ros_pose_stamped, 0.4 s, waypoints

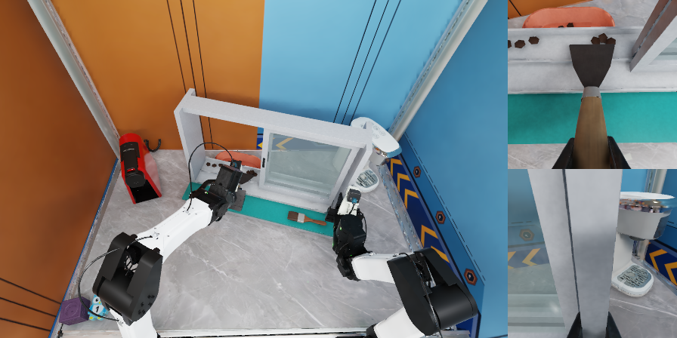R 411 -280 162, 96 -27 -10, -27 -96 0, 17. L 440 83 140, 63 -18 -75, -30 -95 -2, 27. Camera -54 52 901, 62 -4 -78, -3 -100 3
right_pose: {position: {x: 0.4111, y: -0.2802, z: 0.1619}, orientation: {x: 0.733, y: -0.100, z: 0.666, w: 0.094}}
right_gripper: {position: 0.0170}
left_pose: {position: {x: 0.4401, y: 0.0833, z: 0.1396}, orientation: {x: 0.925, y: -0.144, z: 0.349, w: 0.046}}
left_gripper: {position: 0.0267}

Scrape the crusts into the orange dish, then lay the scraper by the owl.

right_pose: {position: {x: 0.4117, y: -0.2763, z: 0.1637}, orientation: {x: 0.730, y: -0.095, z: 0.672, w: 0.086}}
right_gripper: {position: 0.0000}
left_pose: {position: {x: 0.4296, y: 0.0737, z: 0.1386}, orientation: {x: 0.917, y: -0.133, z: 0.372, w: 0.050}}
left_gripper: {position: 0.0000}
